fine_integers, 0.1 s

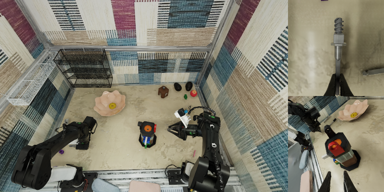R 195 -217 218, 28 87 -40, 76 -46 -46, 21. L 186 315 39, 2 33 -94, 100 2 3, 6. Camera -132 -73 893, 64 -1 -77, -3 -100 -1
19473,-21663,21785,-19544,-7419,-8586,2111,18566,31496,3871,-20223,-20768,-3696,615

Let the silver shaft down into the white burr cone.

19456,-21646,21813,-19533,-7411,-8588,2184,17823,31720,4731,-20092,-20583,-3504,0
